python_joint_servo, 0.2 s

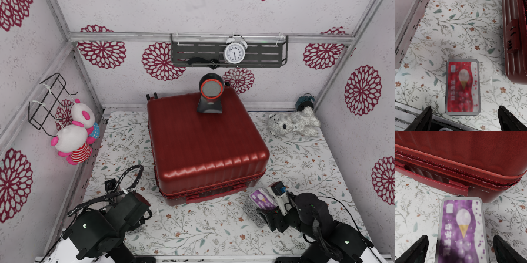R joints 38 26 25 -38 0 2, 169 -172 143, 63 47 -61, 60 -80 -1, 80. L joints -42 36 46 -82 -30 -55, 132 296 175, 56 18 -81, 31 -95 1, 79. Camera -121 77 879, 64 -2 -77, -1 -100 1
right.servo_j([0.667, 0.449, 0.434, -0.656, 0.009, 0.037])
right.gripper.move(0.080)
left.servo_j([-0.734, 0.622, 0.808, -1.428, -0.517, -0.964])
left.gripper.move(0.079)

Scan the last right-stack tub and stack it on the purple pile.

right.servo_j([0.663, 0.455, 0.454, -0.693, 0.007, 0.030])
left.gripper.move(0.080)
